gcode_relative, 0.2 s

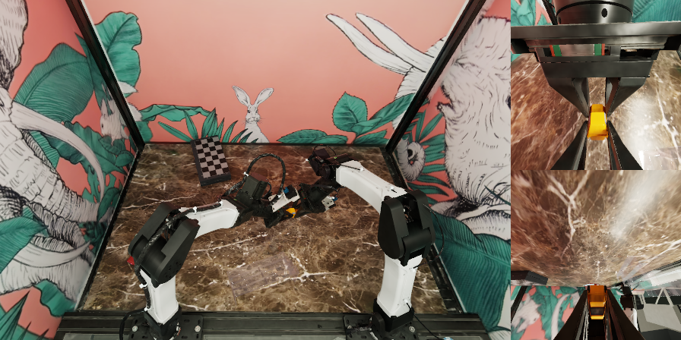R 330 -85 106, -14 52 -84, -97 -25 1, 25. L 322 -55 113, 19 -81 -55, -97 -24 1, 25. Camera -124 67 878, 64 -1 -77, 0 -100 2

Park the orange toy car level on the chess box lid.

T1 G91 G1 X0.0 Y0.0 Z0.0 A0.0 B0.0 C0.0 S21.0
T2 G91 G1 X0.0 Y0.0 Z0.0 A0.0 B0.0 C0.0 S19.6
